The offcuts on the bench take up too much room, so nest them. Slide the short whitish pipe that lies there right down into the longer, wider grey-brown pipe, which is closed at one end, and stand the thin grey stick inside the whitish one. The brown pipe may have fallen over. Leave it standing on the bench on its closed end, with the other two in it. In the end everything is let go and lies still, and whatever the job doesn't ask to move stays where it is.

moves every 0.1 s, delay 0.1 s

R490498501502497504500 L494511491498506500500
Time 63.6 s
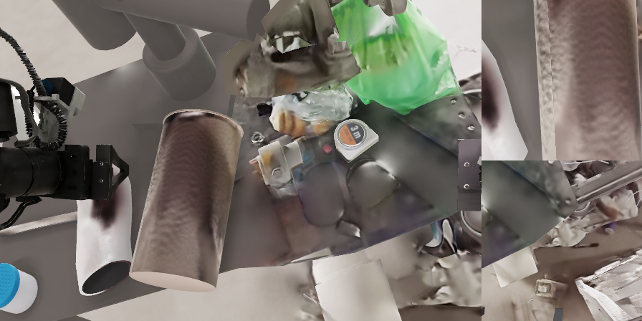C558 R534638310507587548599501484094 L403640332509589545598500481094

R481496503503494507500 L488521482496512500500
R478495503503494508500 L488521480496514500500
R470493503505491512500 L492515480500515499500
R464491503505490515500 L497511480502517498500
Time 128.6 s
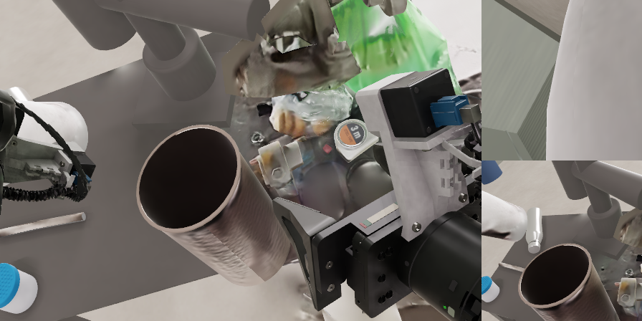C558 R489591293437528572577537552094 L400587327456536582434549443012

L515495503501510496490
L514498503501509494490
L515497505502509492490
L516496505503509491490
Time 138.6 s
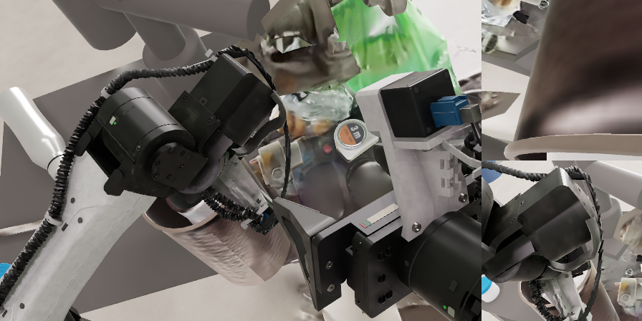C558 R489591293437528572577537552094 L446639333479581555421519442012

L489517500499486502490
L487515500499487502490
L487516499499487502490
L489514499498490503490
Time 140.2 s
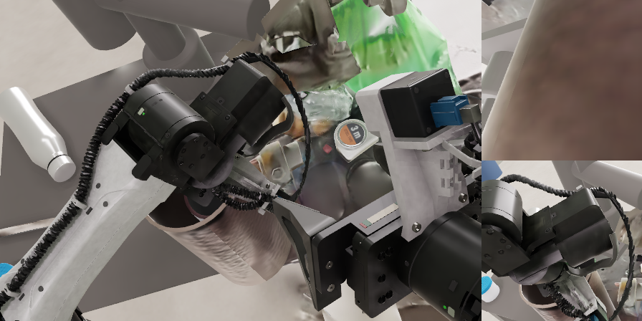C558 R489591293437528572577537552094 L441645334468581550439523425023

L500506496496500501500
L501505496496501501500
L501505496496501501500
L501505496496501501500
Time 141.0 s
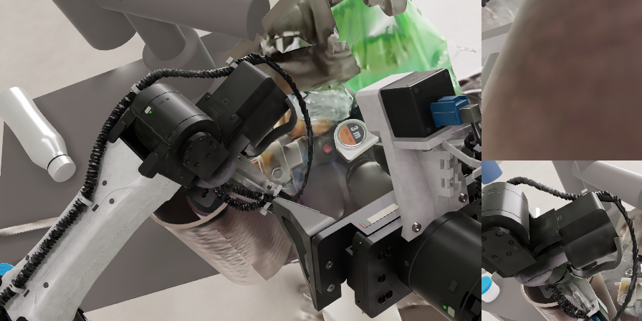C558 R489591293437528572577537552094 L441646334468581549439522424023

L498501497
L498501497
L498500497
L498500498
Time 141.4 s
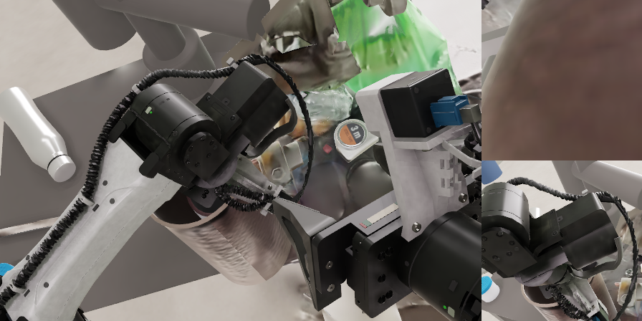C558 R489591293437528572577537552094 L441647334468581549439521424023

L497499498
L497499498
L497500498
L503492497499508503500
L508485496499516505500
L510475495499523505500
L512465493500528504500
L509454491504529502500
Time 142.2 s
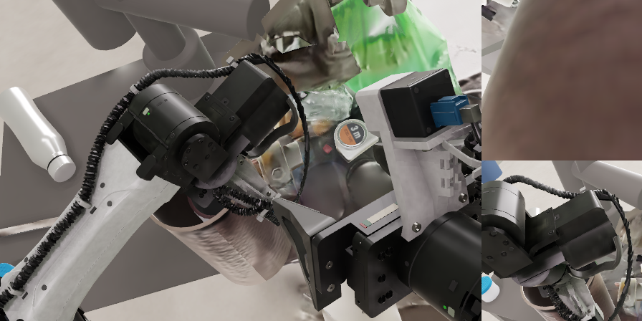C558 R489591293437528572577537552094 L444644334473582551426517435023

L505447488506529500500
L498449501510517493500
L489452516513503487500
L483460529515492483500
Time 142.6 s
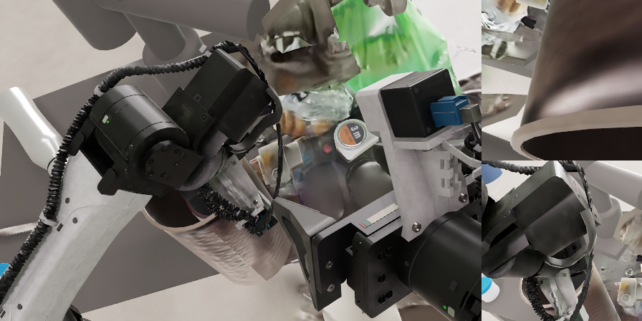C558 R489591293437528572577537552094 L447634333486582556415519451023

L483464540517485480500
L486465546519483478500
L490463552523482476500
L496465548522485478500
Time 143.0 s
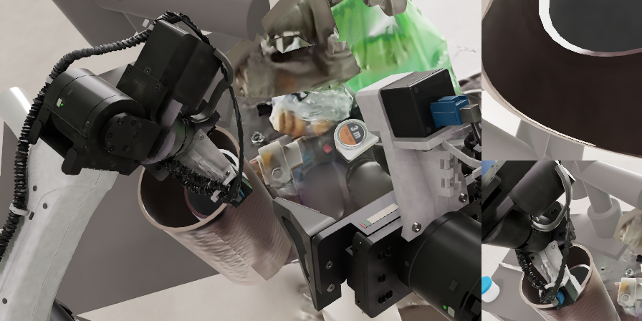C558 R489591293437528572577537552094 L437632341484581556426528439023

L494470549521485480500
L490472550521485481500
L483472553522483481500
L478475551521483484500
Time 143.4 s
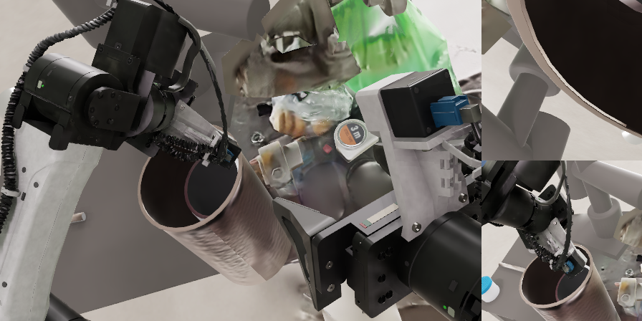C558 R489591293437528572577537552094 L430632350483580557439537430023

L477480549519484486500
L475486547517485488500
L482485541517488490500
L480489538515489492507
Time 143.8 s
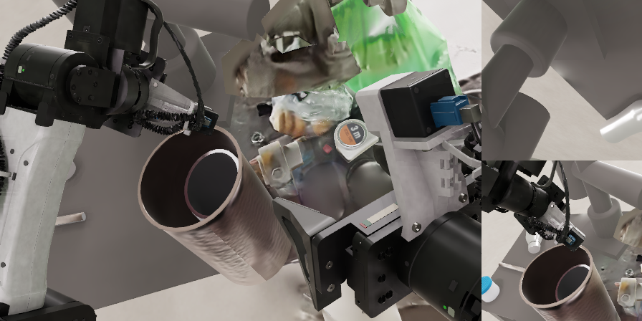C558 R489591293437528572577537552094 L420634358479580555452541422023

L478492536514489493508
L470497536513488494500
L476494534513490495500
L477495532513491496513
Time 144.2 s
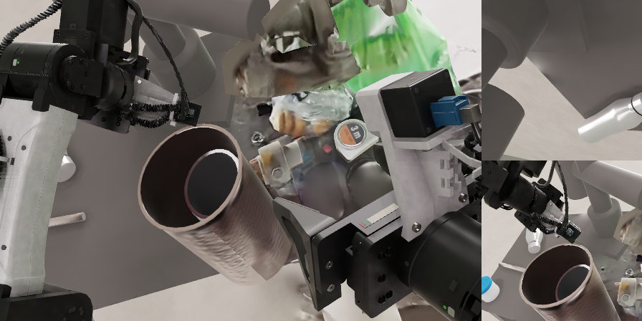C558 R489591293437528572577537552094 L410640361474583550461538416030

L476497531512492497513
L469503529510491498507
L474498529511492499500
L474500527510493500500
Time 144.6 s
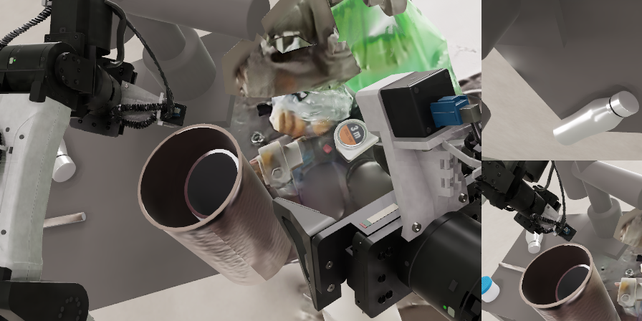C558 R489591293437528572577537552094 L401647362471586542468533411043

L473502526509494500500
L467507524507493500500
L472503524509494501500
L473505523508495501500
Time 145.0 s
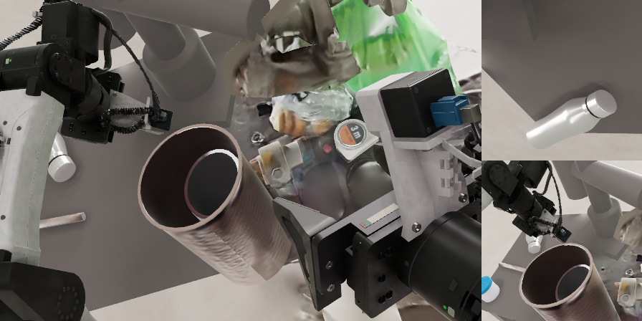C558 R489591293437528572577537552094 L393654361468589533475526407043

L472506521508496502500
L466510520507494502500
L470506521508495502500
L471507520508495502500
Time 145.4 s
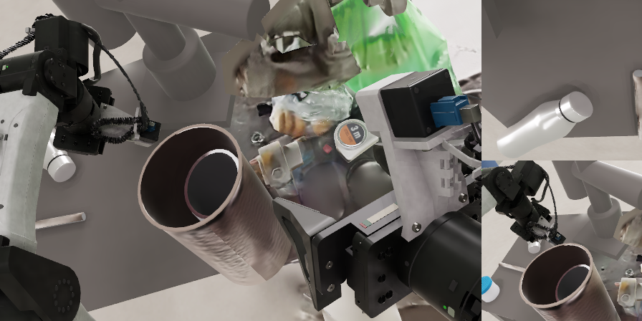C558 R489591293437528572577537552094 L384661359466591524480518404043

L469508519507496502500
L464513515505495502500
L469508518507495503500
L469510516507495503500
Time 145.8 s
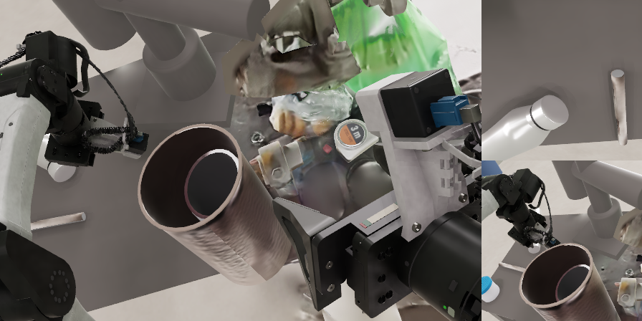C558 R489591293437528572577537552094 L376669356466593514486510401043

L468511515507496503500
L462515512505494503500
L466510514506495503500
L467511514507496503500
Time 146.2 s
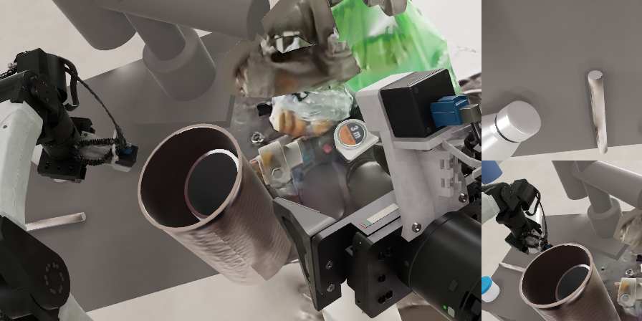C558 R489591293437528572577537552094 L368676353467594506492503400043

L466512511507496503500
L462515508506495503500
L466512511506495504500
L469510514507496504500
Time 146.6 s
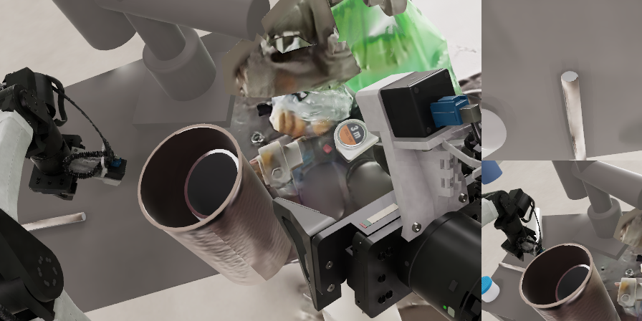C558 R489591293437528572577537552094 L360683348469595498498497400043

L472507515508497505500
L472506514508497505500
L473505514508497505500
L476503516508498505500
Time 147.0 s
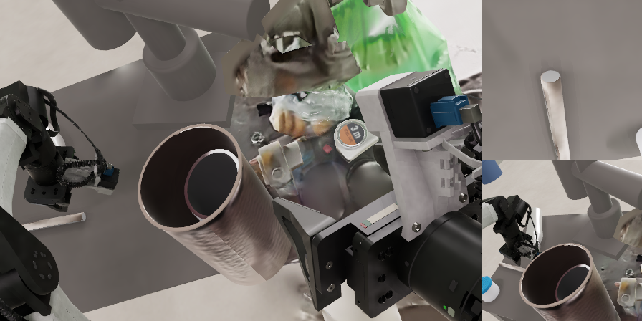C558 R489591293437528572577537552094 L356687346470595494501494400043

L478502516508498505500
L479501517509498506500
L479501516509498506500
L479501516509499506500
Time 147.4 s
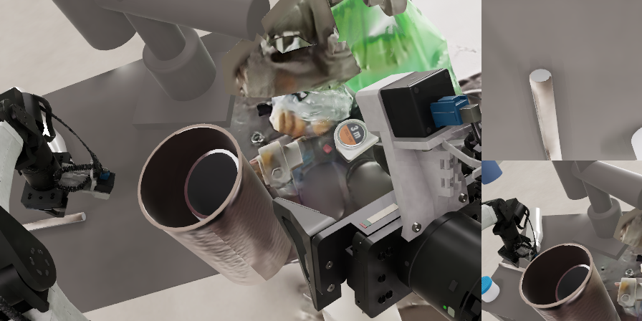C558 R489591293437528572577537552094 L353689345471595491503492400043

L479500517508499506500
L480499518509499506500
L482497519509499506500
L484495520510499506500
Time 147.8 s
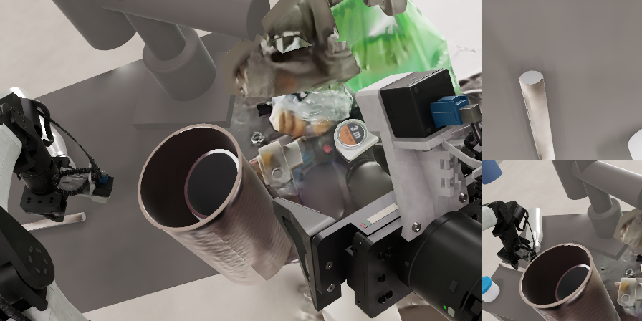C558 R489591293437528572577537552094 L352691344472595490504491401043

L484494520510499506500
L484494520510500506500
L484494520510500506500
L486494519509500506500
L489495517508500505500
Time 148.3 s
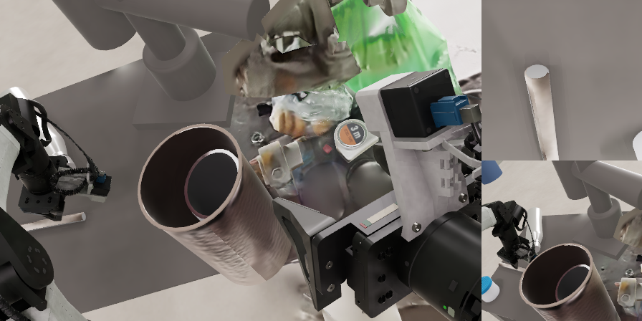C558 R489591293437528572577537552094 L350691345471595493504494400043

L492495514506500504500
L494495510505500504500
L496496507503500503500
L497496503
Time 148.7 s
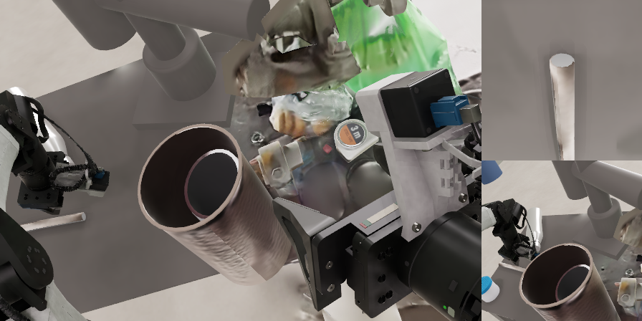C558 R489591293437528572577537552094 L349690348468595498504499400043

L498497501
L499497500
L499498499
hold
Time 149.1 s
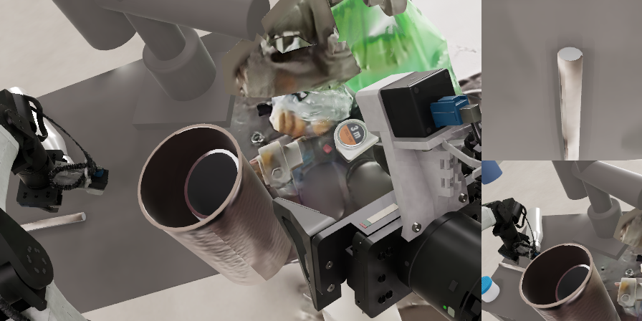C558 R489591293437528572577537552094 L348690349467594498505500400043

hold
hold
L501514499500499500500
L500528498
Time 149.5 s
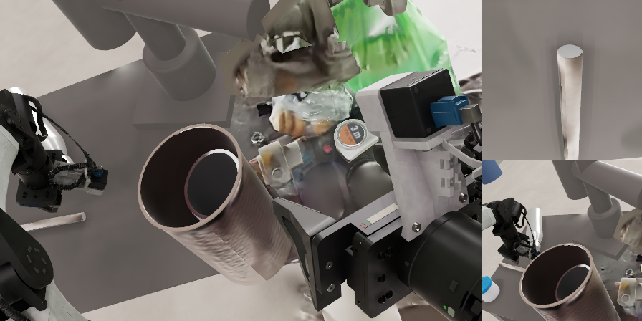C558 R489591293437528572577537552094 L348690349467594499505500400043

L500529497
L500533496499498499500
L499531499
L499533497
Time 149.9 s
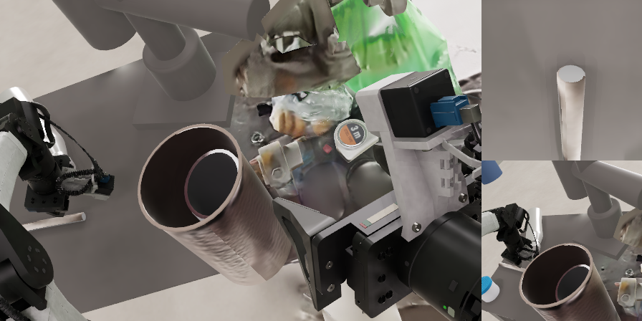C558 R489591293437528572577537553094 L348697349466594499505501400043

L500531496499497499500
L500526497
L499522497
L500519496
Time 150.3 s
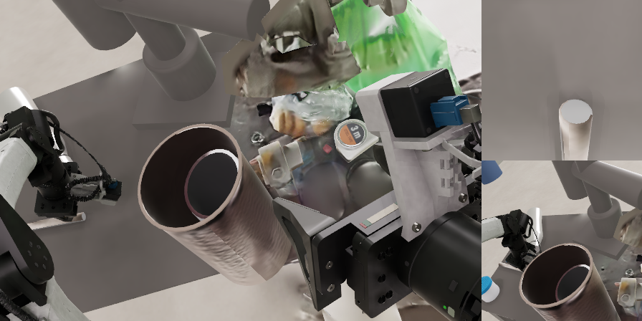C558 R489591293437528572577537552094 L348703349466594499505501400043

L501519495499497499500
L501519494498497499500
L501520493498497499500
L501521493498498498500
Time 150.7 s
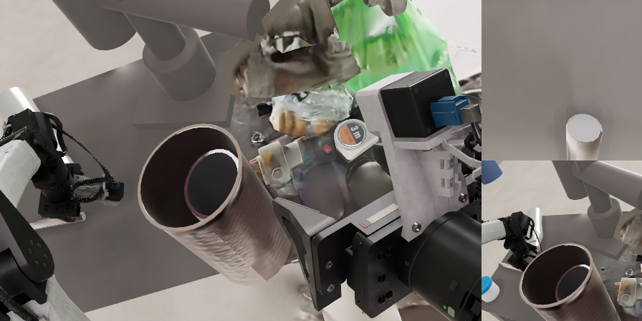C558 R489591293437528572577537552094 L347705350466594500505501400043

L502518492498498498500
L502515493498498498500
L502513493498498498500
L502512493498498498495
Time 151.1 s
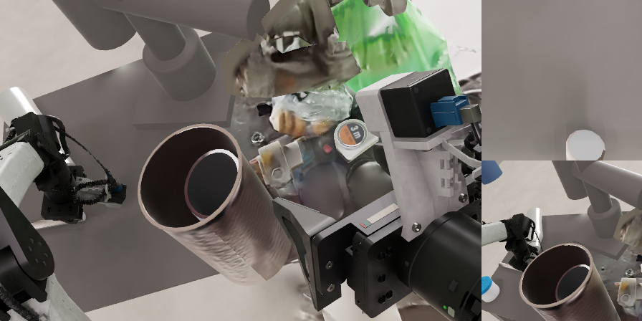C558 R489591293437528572577537552094 L347707350466594500505502400043

L502512492498498498495
L502512492498498498495
L502510493498498498495
L502506496499498499495
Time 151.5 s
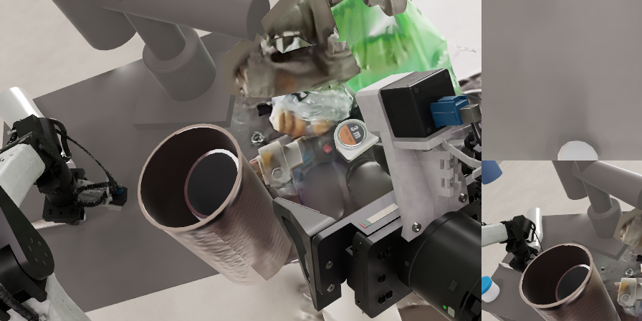C558 R489591293437528572577537552094 L348709348466594498506500400035

L502502499500499499495
L501501500500499500495
L501500500500500500495
L501500500500500500495
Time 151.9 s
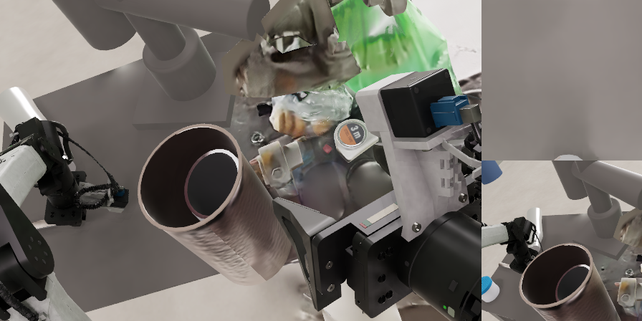C558 R489591293437528572577537552094 L348710348467594497507500400028

L501500500500500500495
L501500500500500500495
L501500500500500500495
L501500500500500500495
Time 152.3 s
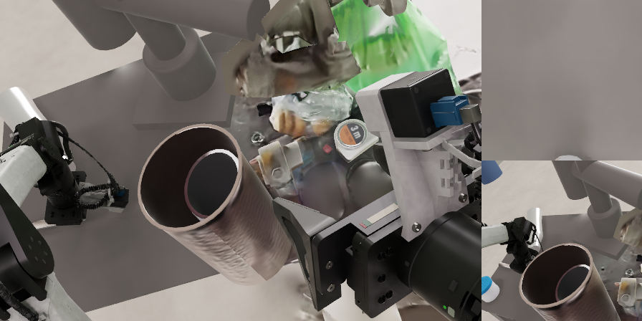C558 R489591293437528572577537553094 L348710348467594497507500400021

L501500500500500499495
L501500500500501500495
L501500500500501500495
L501500500500501500495
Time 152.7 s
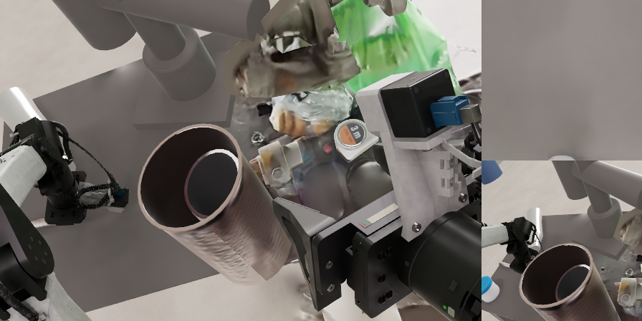C558 R489591293437528572577537553094 L348710348467594497507500400017

L501500500500501499495
L501500500500500500509
hold
hold
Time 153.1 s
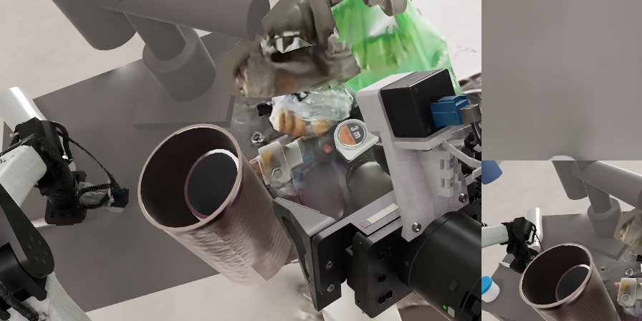C558 R489591293437528572577537553094 L348710348467594497507500400017

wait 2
L501483499
L501466499
L509447499502498499500
L516430500505496499500
L528418500511492500500
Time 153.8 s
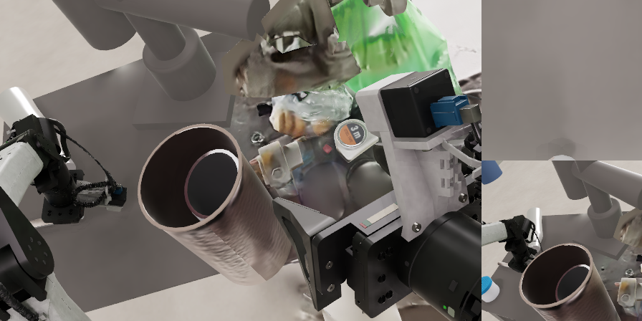C558 R489591293437528572577537553094 L348703347468595496509499400017

L540417499513489499500
L546419498516488498500
L545422498518486497500
L542423498521485496500
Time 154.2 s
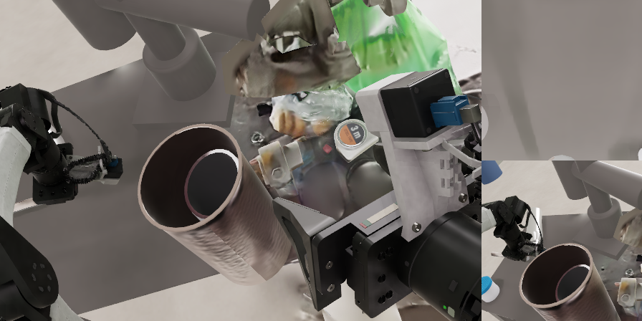C558 R489591293437528572577537553094 L361682349468594508517514402017

L540422500523485495500
L539422501526486494500
L538424502527488493500
L536426501527489492500
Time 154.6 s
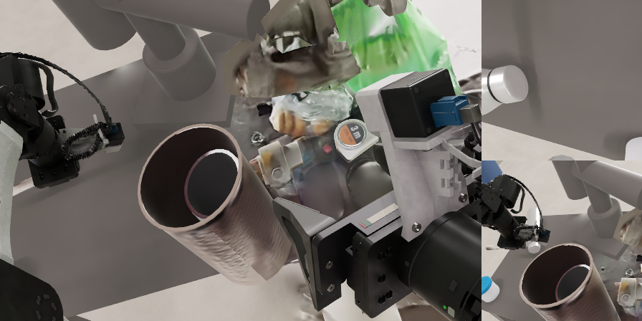C558 R489591293437528572577537553094 L373662351469592525528534410017

L535426501528490491500
L535426501529491490500
L535426499529491489500
L534425498530492487500
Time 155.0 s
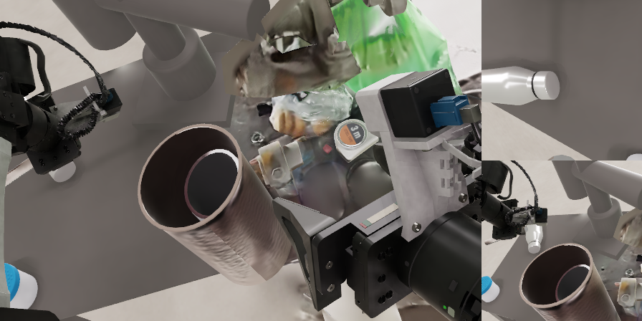C558 R489591293437528572577537553094 L384645352474586544538551423017

L534425496530493485500
L533426493529494484500
L534425492529496483500
L534425489529497481500
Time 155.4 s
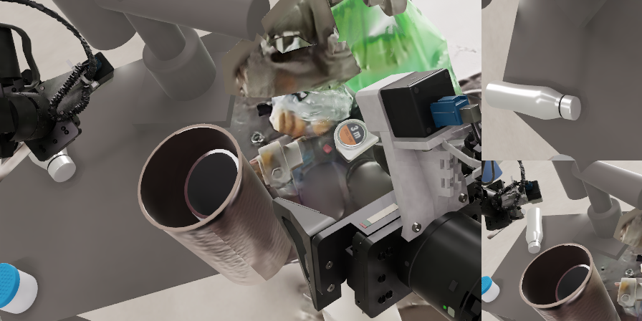C558 R489591293437528572577537553094 L394628352481576562548562438017

L534426486528497480500
L534426484528498478500
L534426482527499477500
L533428479526500475500
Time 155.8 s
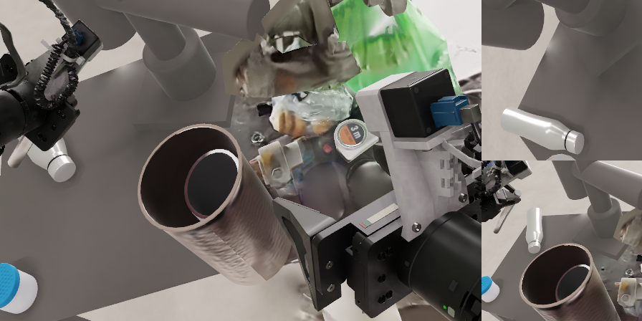C558 R489591293437528572577537553094 L404613349493565576560563451017

L533428478525501473500
L533430475523502472500
L533431473522503471500
L534436471519504469500
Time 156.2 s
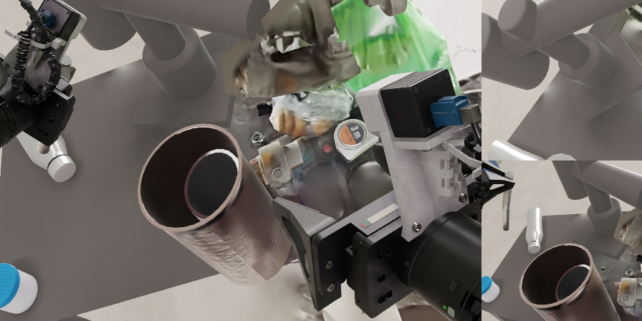C558 R489591293437528572577537553094 L415600345508553584572555459017

L533440469516504468500
L532444468513505468500
L531449468510506468500
L520460474508504475500
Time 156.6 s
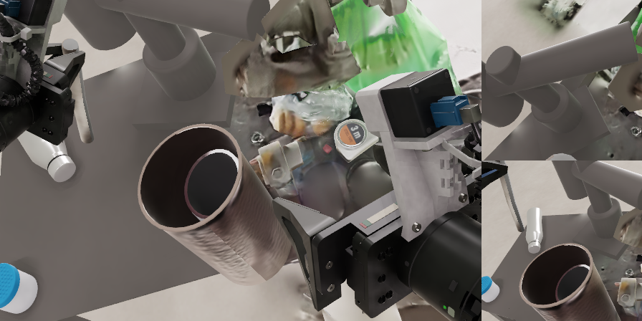C558 R489591293437528572577537553094 L427589338525543587583537458017

L518469475504504477500
L517472475502504479500
L518471474502505479500
L512472479504503483500
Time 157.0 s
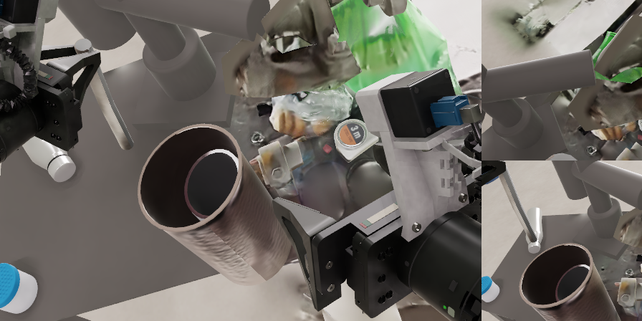C558 R489591293437528572577537553094 L433587333535541584586522454017

L510478484502502485500
L509480486502502486500
L509480486502503487500
L509479487503503488500
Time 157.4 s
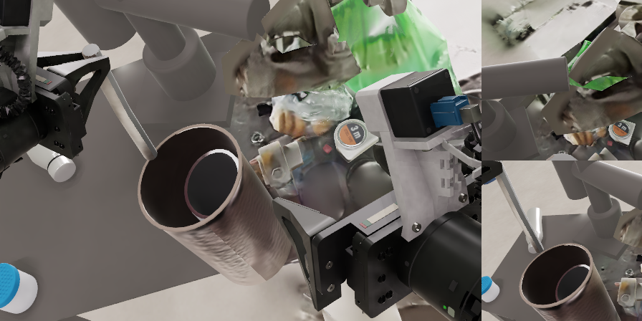C558 R489591293437528572577537553094 L437587331539542582587512452017

L508479487503503488500
L508478487503503488500
L508479488503503488500
L507478489504503490500
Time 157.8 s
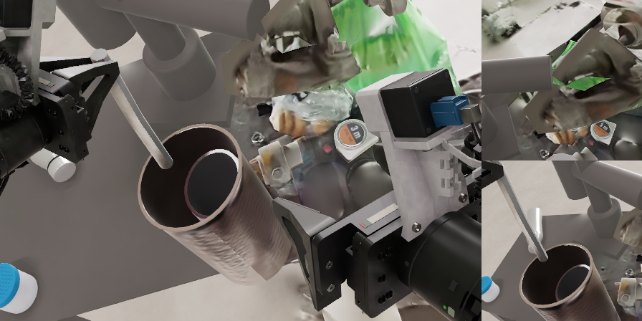C558 R489591293437528572577537553094 L439587329543543579587505450017

L504479491505502492500
L502479492506501493500
L501479493507501494500
L500479494507501494500
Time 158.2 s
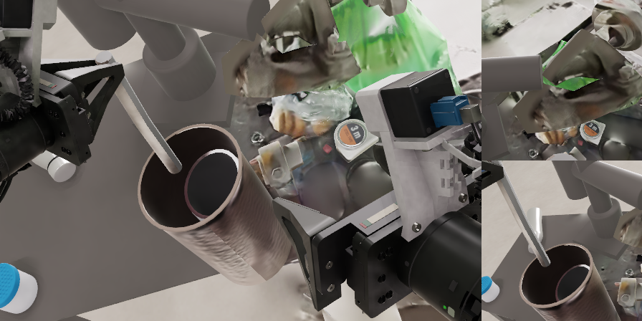C558 R489591293437528572577537553094 L440587328545543578586502449017

L499479494507501494500
L499479494507501494500
L499479495507501495500
L498481495507500496500
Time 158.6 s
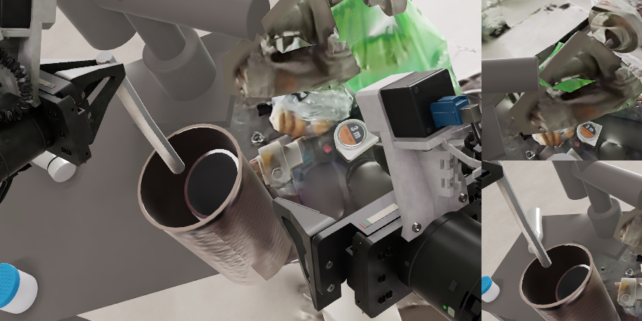C558 R489591293437528572577537553094 L440585327546541579586501449017

L499486497505500497500
L500494499
hold
L501502503
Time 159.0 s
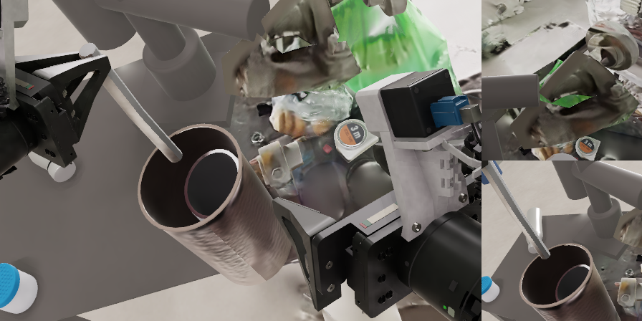C558 R489591293437528572577537553094 L440581326548535581586500449017

L501503502
L501503502
L501503502
L501503502
L501503502
L501503502
L501503502
L500502501
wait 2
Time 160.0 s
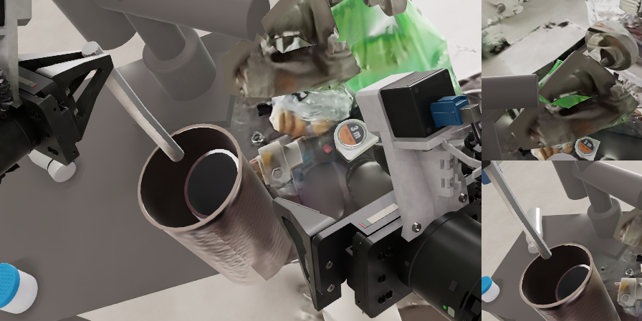C558 R489591293437528572577537553094 L440582326548535580586500449017

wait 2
L500508501
L500516501
L500522502
L500516500503500498500
L500516501506500497500
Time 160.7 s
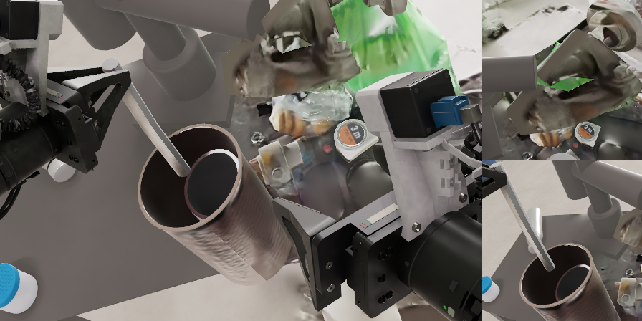C558 R489591293437528572577537553094 L441591327547542578586500449017

L500522502506500497500
L501516503506500497500
L502516505505500497500
L503518507504500498500
